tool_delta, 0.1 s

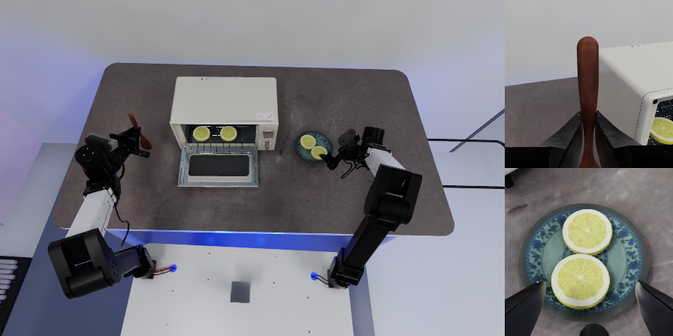R 300 888 537, -50 68 53, 72 -1 70, 76. L -351 723 502, 29 14 95, 96 0 -30, 11. Camera 945, 1 89 46, 100 -2 0

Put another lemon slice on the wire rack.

R502495500503501500501 L500500500500500500489
